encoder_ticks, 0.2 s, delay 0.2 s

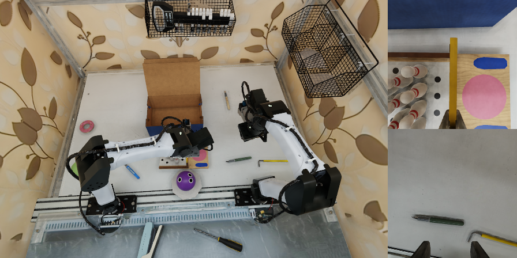R joints 10 70 61 -71 -1 -5, 221 -266 144, 17 5 -98, 25 -97 0, 40. L joints -68 103 78 -54 -21 -63, 195 -16 98, 39 -3 -92, -5 -100 1, 6. Camera -141 -33 889, 48 -2 -88, -6 -100 -1
2159,2841,2742,1241,2040,1995,40,1276,3215,2939,1429,1808,1327,6

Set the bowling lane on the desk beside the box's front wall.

2159,2841,2742,1241,2040,1995,40,1268,3230,2933,1464,1767,1296,0
